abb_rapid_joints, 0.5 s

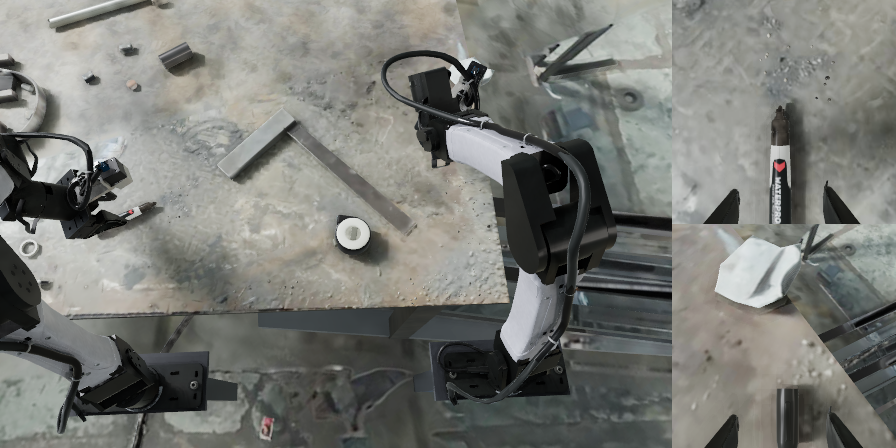R joints 15 115 69 -12 32 40, 467 -265 48, 57 -39 -72, -56 -83 1, 51. L joints 28 104 63 -53 31 94, 304 363 51, 20 -47 -86, -91 -42 2, 49. Camera -35 -13 881, 34 -2 -94, -4 -100 1
T_ROB_R: MoveAbsJ [15.1,114.9,68.7,-12.2,32.2,39.6], vmax, fine, tool0;
T_ROB_R: g_MoveTo 51.1;
T_ROB_L: MoveAbsJ [27.7,103.8,63.1,-52.5,31.3,93.8], vmax, fine, tool0;
T_ROB_L: g_MoveTo 49.1;

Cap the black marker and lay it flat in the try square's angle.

T_ROB_R: MoveAbsJ [14.4,117.2,66.4,-6.3,32.0,38.3], vmax, fine, tool0;
T_ROB_R: g_MoveTo 50.4;
T_ROB_L: MoveAbsJ [28.4,105.4,60.1,-47.8,30.8,94.4], vmax, fine, tool0;
T_ROB_L: g_MoveTo 49.7;
